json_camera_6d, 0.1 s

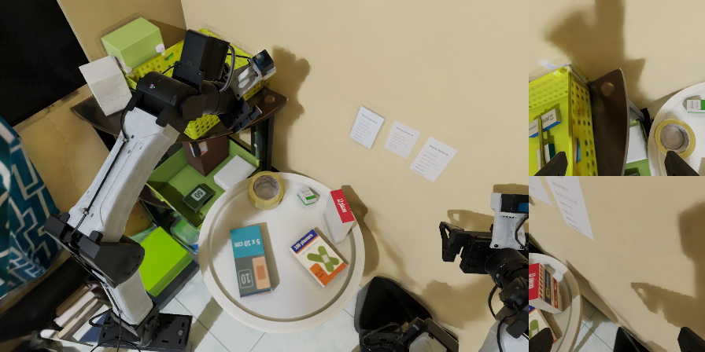R 388 100 614, 3 -41 91, 100 5 -1, 95. L -37 -163 686, 44 -20 88, 55 83 -8, 76. Camera 960, 1 -53 -84
{"right": {"position": [0.388, 0.100, 0.614], "rotation": [0.043, -0.911, -0.410, 0.999, 0.051, -0.009], "gripper": 0.095}, "left": {"position": [-0.037, -0.163, 0.686], "rotation": [0.715, -0.517, -0.470, 0.547, 0.833, -0.084], "gripper": 0.076}}

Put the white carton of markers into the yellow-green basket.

{"right": {"position": [0.388, 0.100, 0.613], "rotation": [0.043, -0.911, -0.411, 0.999, 0.051, -0.009], "gripper": 0.095}, "left": {"position": [-0.006, -0.129, 0.692], "rotation": [0.880, -0.222, -0.420, 0.274, 0.960, 0.065], "gripper": 0.076}}
